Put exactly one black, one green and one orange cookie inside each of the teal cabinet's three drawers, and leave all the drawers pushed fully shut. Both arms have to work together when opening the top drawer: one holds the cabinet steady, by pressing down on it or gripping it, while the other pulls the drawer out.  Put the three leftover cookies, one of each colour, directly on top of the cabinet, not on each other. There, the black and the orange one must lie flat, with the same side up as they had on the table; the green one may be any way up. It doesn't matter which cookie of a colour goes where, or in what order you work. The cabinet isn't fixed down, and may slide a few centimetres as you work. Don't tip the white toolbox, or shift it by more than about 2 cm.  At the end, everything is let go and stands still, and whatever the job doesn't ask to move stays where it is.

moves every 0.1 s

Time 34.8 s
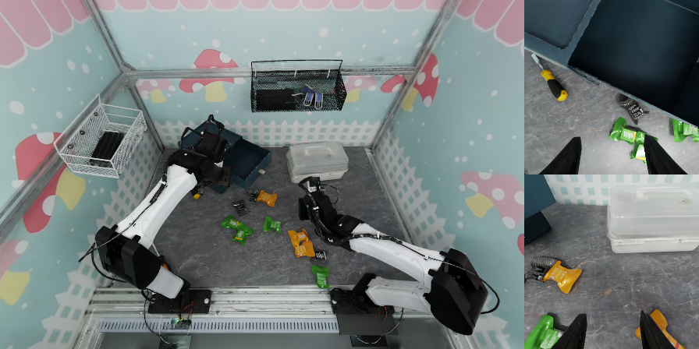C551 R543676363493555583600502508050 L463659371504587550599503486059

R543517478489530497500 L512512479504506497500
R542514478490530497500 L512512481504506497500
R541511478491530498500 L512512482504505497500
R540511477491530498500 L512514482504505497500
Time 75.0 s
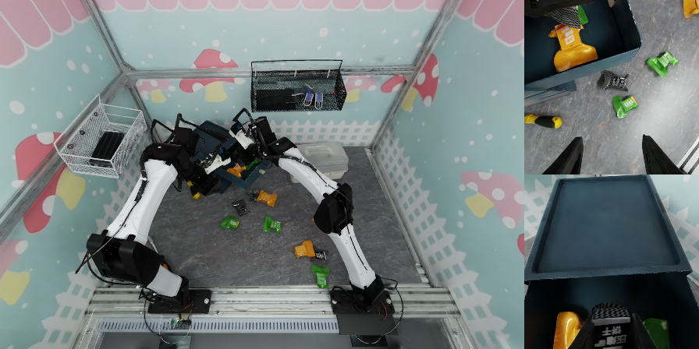C551 R476659406436560547560500580030 L460655363537589529562500422055

R502517495497499495490
R503508495498499496490
R503506495499499497490
R503506495499499497516
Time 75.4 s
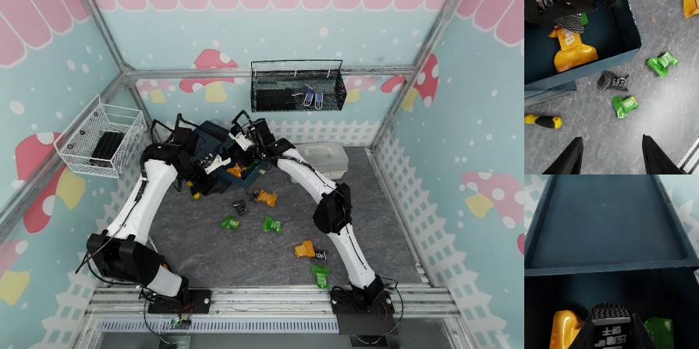C551 R476661406437561547560500580030 L460655363537588529562500422055

R503506495499499497516
R502504495499499497514
R502501496
R502499496
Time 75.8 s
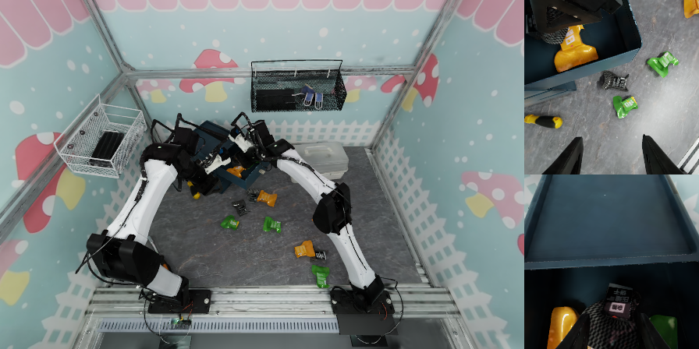C551 R476663405438563546559500581044 L460655363537589529562500422055

R502498498
R505476497502500504500
R508454495505500508500
R520451487506499509500
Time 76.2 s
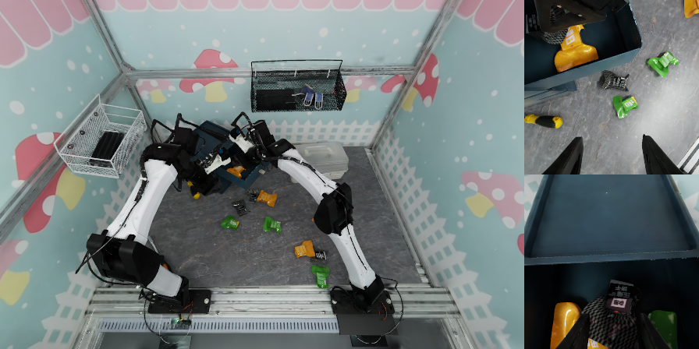C551 R477661404437563546559499581044 L460655363536589529562500422055

R529450482507498511500
R535457480508498511500
R535464485509498511500
R534474487508497510500
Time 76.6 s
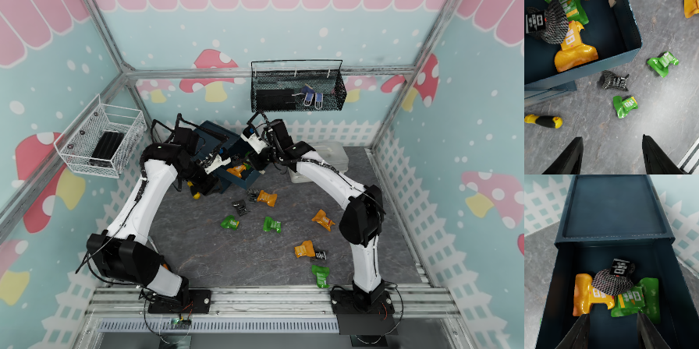C551 R489653395434559547558500582044 L460655363536589529562500422055

R533482485507496509500
R522484490506497508500
R519493491507497508500
R517501491507497508500
